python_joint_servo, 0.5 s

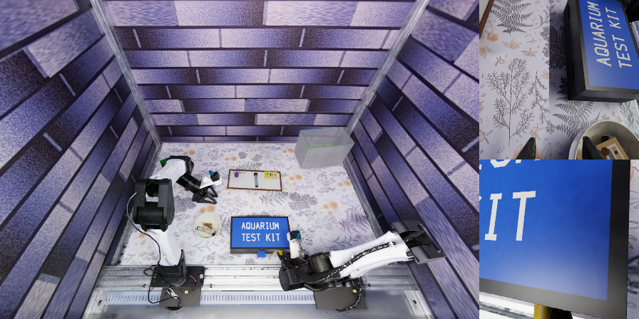R joints 101 63 26 -40 34 97, 60 -113 46, 51 27 -81, 8 -96 -27, 0. L joints -1 106 75 -78 49 92, 275 176 125, -21 -74 -64, -96 2 29, 39. Camera -143 68 886, 65 0 -76, 0 -100 0
right.servo_j([1.765, 1.101, 0.451, -0.705, 0.585, 1.690])
right.gripper.move(0.000)
left.servo_j([-0.011, 1.848, 1.316, -1.363, 0.861, 1.597])
left.gripper.move(0.039)

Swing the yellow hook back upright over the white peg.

right.servo_j([1.761, 1.096, 0.468, -0.672, 0.560, 1.679])
left.gripper.move(0.040)
